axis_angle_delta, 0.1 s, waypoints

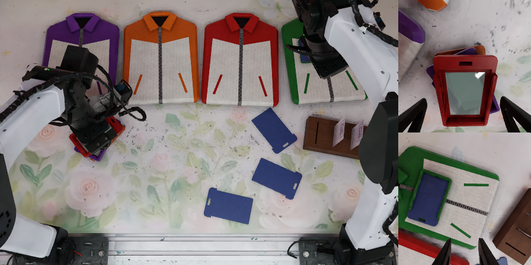R 398 -276 120, 12 -38 -92, -93 -37 3, 33. L 270 250 48, 0 1 -100, -76 -65 0, 90. Camera 1 -2 872, 30 1 -95, 0 -100 -1

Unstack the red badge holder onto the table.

right position: -6.0 -0.7 0.8; rotation: 0.29 0.30 0.91 28.7; gripper: 3.2
left position: -0.1 -0.1 -0.6; rotation: -0.46 0.02 -0.89 0.8; gripper: 9.0
